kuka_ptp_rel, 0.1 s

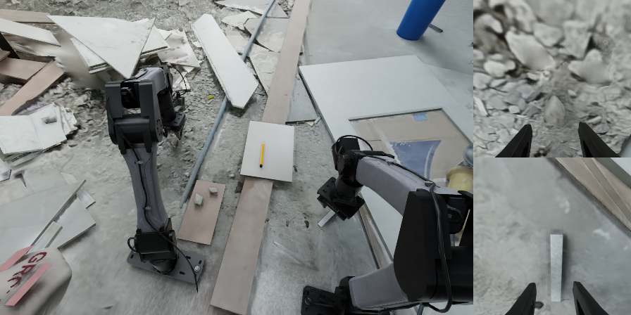R joints 13 87 50 -50 5 46, 248 -182 29, 6 -5 -100, -55 -83 1, 40. L joints 21 126 102 -65 1 18, 396 379 26, -1 0 -100, 3 -100 0, 49. Camera -128 -5 709, 57 16 -80, 27 -96 -1

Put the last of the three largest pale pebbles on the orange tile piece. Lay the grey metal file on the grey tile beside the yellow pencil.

R: PTP_REL {A1 -0.09, A2 0.32, A3 -0.45, A4 0.76, A5 -0.01, A6 0.05}
L: PTP_REL {A1 -0.02, A2 0.24, A3 -0.42, A4 0.67, A5 0.00, A6 -0.02}
L: GRIP(50.1)
